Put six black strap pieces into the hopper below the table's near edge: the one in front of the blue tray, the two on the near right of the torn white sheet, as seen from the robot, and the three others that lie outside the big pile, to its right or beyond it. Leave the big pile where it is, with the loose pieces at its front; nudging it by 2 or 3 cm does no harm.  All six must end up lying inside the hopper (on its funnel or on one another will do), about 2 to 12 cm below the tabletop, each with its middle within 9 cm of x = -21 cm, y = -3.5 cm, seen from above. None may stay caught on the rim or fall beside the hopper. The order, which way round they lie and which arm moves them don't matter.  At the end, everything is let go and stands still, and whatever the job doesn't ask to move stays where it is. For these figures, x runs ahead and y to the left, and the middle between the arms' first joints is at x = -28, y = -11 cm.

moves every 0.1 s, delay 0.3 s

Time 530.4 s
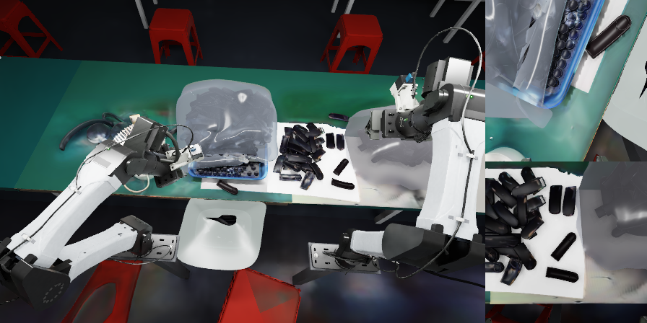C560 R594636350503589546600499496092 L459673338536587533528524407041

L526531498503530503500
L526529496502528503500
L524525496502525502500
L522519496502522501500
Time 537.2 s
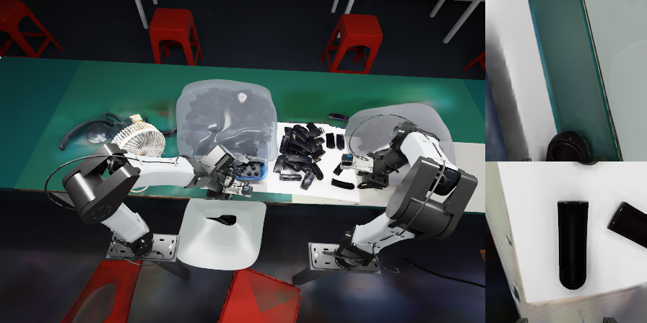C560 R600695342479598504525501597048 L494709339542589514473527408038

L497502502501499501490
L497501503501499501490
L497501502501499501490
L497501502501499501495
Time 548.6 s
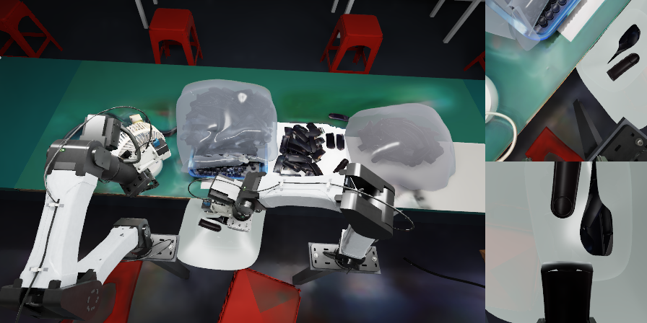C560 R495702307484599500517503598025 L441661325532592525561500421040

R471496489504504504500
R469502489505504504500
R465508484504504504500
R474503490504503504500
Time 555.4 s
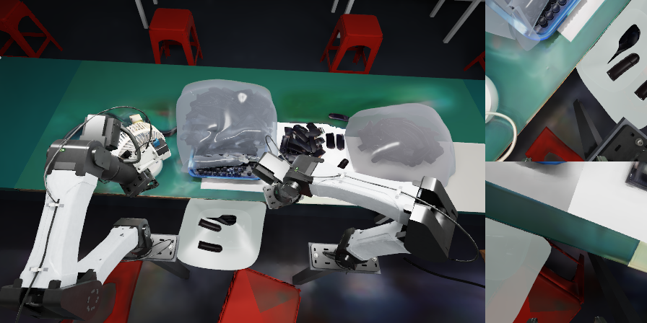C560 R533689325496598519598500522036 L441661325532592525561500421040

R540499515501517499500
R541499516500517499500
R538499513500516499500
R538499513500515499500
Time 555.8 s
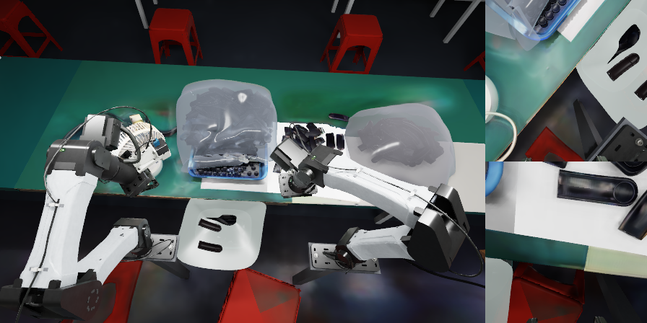C560 R543688331499598520600500505036 L441661325532592525561500421040

R538497514501515499500
R535497514501513500500
R535495515501513500500
R536493518502514500500
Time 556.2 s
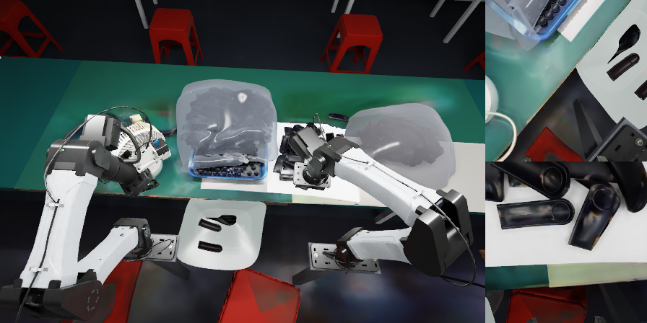C560 R555687337504598518598499483036 L441661325532592525561500421040

R531492517502513500500
R530494519502513500500
R533496520501515500500
R531497519501514500500
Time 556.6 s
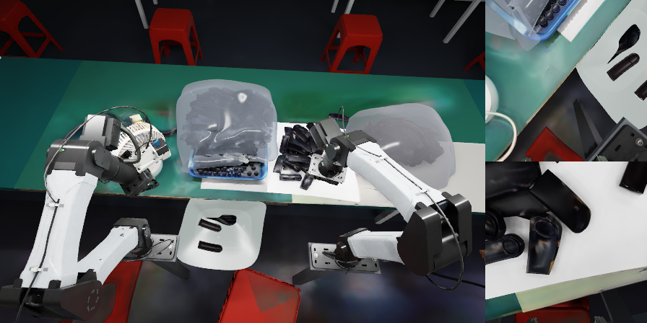C560 R567686342508598518593499464036 L441661325532592525561500421040

R529503521501514500500
R526509521501513500500
R524512520502513500500
R516507513502509500500
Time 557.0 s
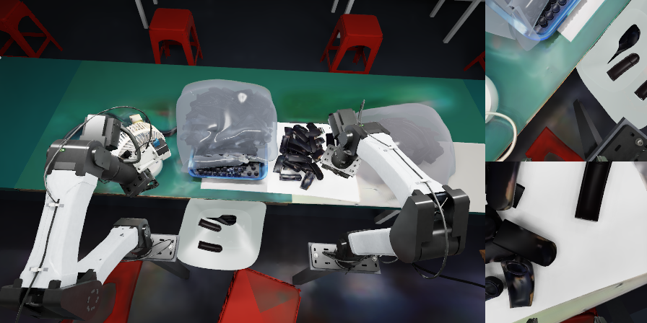C560 R578686348511598515585498448036 L441661325532592525561500421040

R512507511502507500500
R509508511503505500500
R509510510502505500500
R507509506502504500500
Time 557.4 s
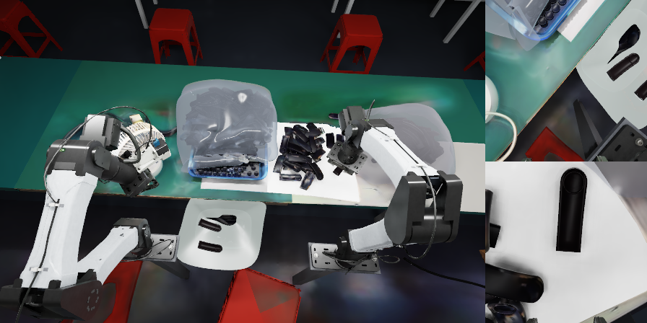C560 R584690352512598513579498439036 L441661325532592525561500421040

R507509504501503500500
R506509502
R506511500499503499500
R506511500
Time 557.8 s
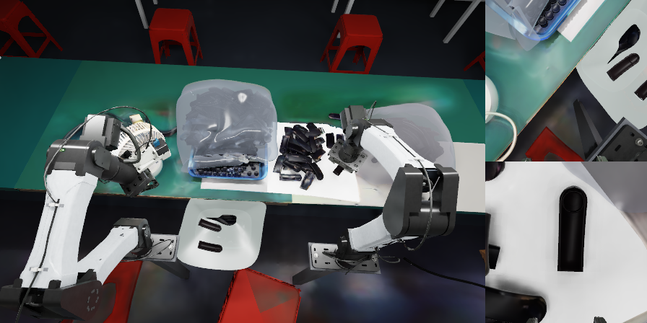C560 R586693356513598515577500436036 L441661325532592525561500421040

R506511499
R506508498
R505506497
R504505496
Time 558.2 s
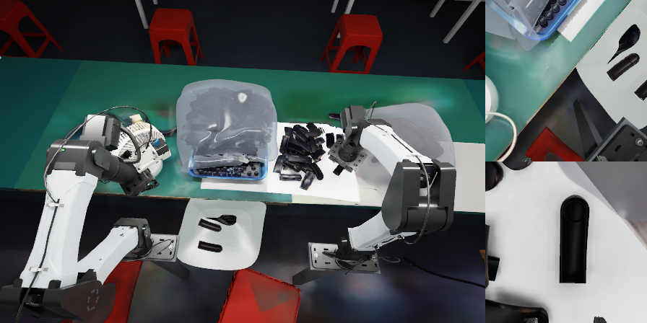C560 R587695357513598514576499436036 L441661325532592525561500421040

R504505495
R504505496
R504505496
R503505495
R502504495
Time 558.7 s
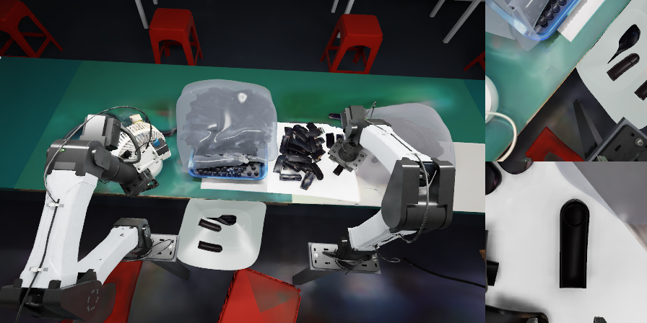C560 R587695358513598515576500435036 L441661325532592525561500421040

R501501497
R501500499
hold
hold
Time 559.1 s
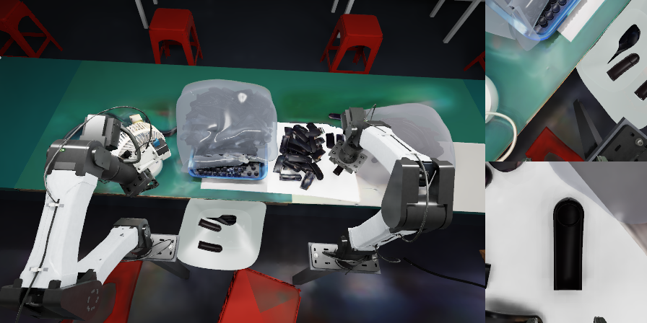C560 R588697356514598513576498435036 L441661325532592525561500421040

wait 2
R504509505501501501511
R507518509501501501511
R506518506499501501506
R504522502496499501500
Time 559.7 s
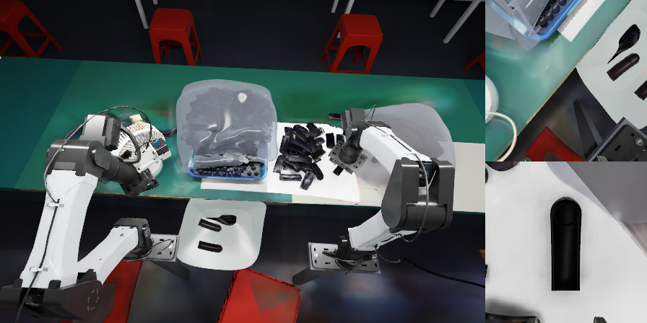C560 R589697357514598515575499434040 L441661325532592525561500421040

R504521504497498501500
R504521504498498501500
R502519502497497501500
R500515501497497501500
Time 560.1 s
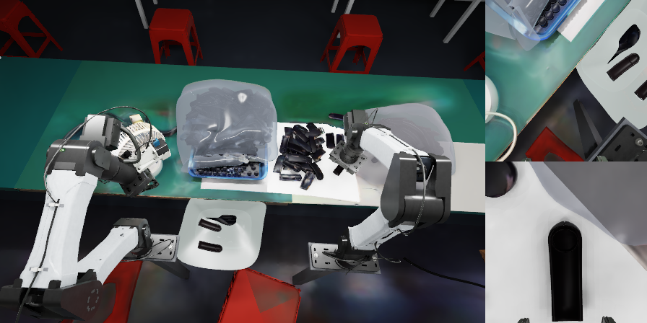C560 R592703361515597517573501432046 L441661325532592525561500421040

R500513501497497501500
R500512501497497501500
R500513501497497501500
R500513502497497501500
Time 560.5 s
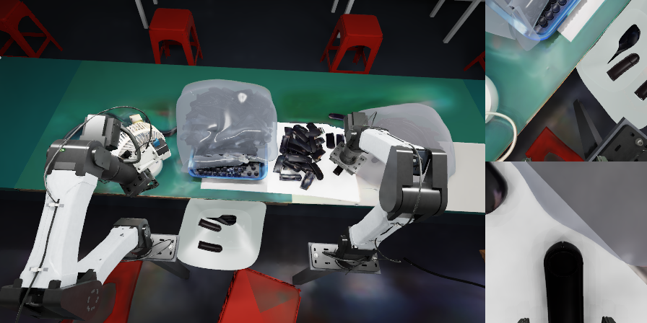C560 R593706362515597517573500431046 L441661325532592525561500421040

R500513502497497501500
R499510501498497501500
R498507500498497501500
R498505499498497501500
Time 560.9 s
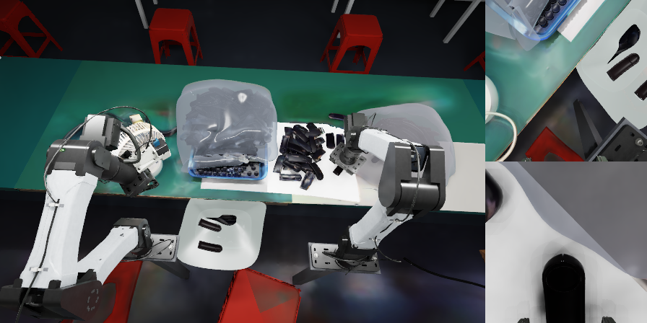C560 R594709363515598516573500431046 L441661325532592525561500421040

R498505499498497501500
R498505499498497501500
R498505499498497501500
R498505499498498501500
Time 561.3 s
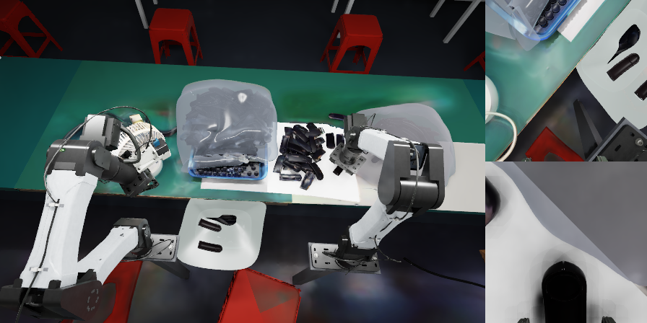C560 R594709363515597516573500432046 L441661325532592525561500421040

R498503500
R498501500
R498501501
hold
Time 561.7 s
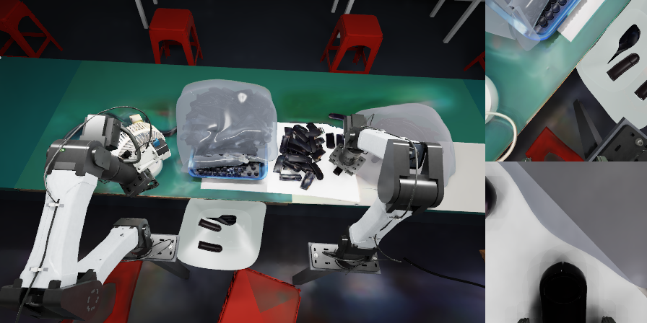C560 R594710363515598515574499433046 L441661325532592525561500421040

hold
R499500500500500501495
R499500500500500501495
R499500500500500501490
R500500500500500500490
R500500500499500500490
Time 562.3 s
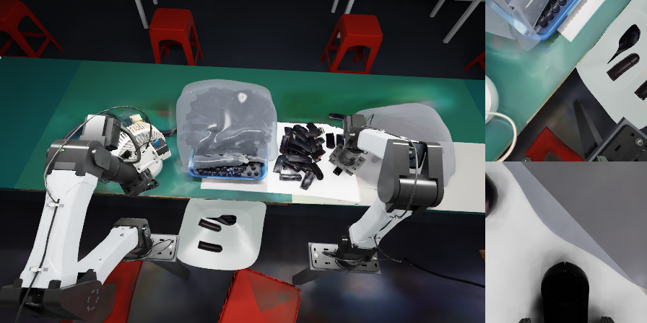C560 R594710363514598515575500433042 L441661325532592525561500421040

R501500499499500500490
R501500500499500500490
R501500500499500499490
R501500500500500499490
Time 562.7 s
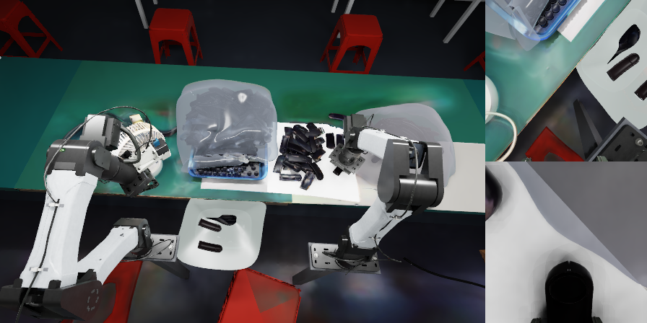C560 R593710363513598515575500433027 L441661325532592525561500421040

R501500500500500499495
R501500499500500499495
R501485500500500499495
R501470501500500499505
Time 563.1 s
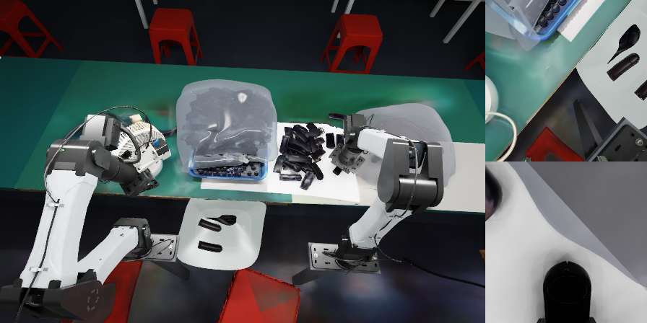C560 R593710363513598515575500434024 L441661325532592525561500421040

R501450507502494499500
R501432518508489499500
R490426517511482500500
R478429511512477501500
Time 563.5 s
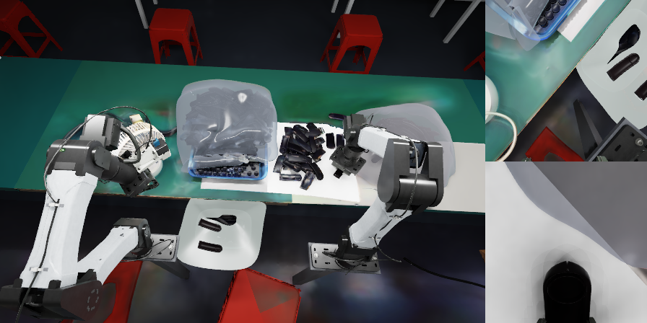C560 R593705359512599505576494436024 L441661325532592525561500421040

R466452502509476501500
R456470498508476501500
R455483494507479502500
R456489489506481502500
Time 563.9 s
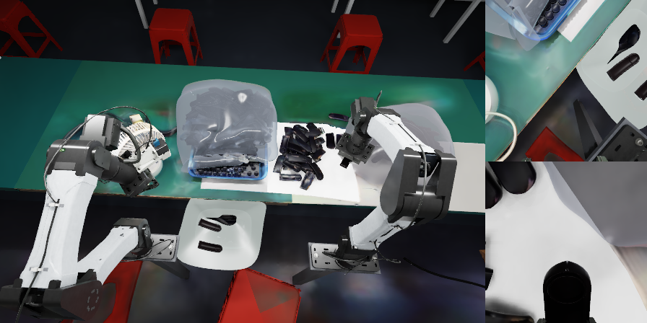C560 R590689360511599511586496449024 L441661325532592525561500421040

R457495483504482502500
R458498483504483502500
R457499484504483502500
R456499485505482502500
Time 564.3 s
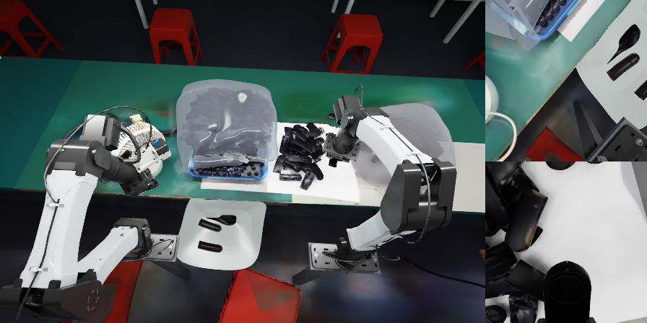C560 R576687358508599515595497469024 L441661325532592525561500421040

R458498485505483502500
R458498484504483502500
R458498484504483503500
R459499485504484503500
